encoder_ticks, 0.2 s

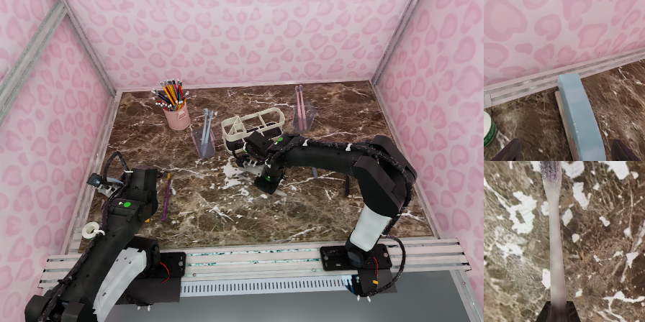R joints 48 99 66 -48 1 -11, 226 -53 53, 10 11 -99, 86 -52 3, 11. L joints -11 39 20 -33 -58 -59, 192 409 130, 49 76 -43, 87 -45 18, 69. Camera -176 21 847, 53 0 -85, -4 -100 -2
2593,3174,2800,1500,2059,1924,11,1918,2495,2278,1672,1392,1373,69

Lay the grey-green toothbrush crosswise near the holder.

2580,3221,2837,1525,2004,1759,0,2051,2529,2301,1582,1399,1301,77
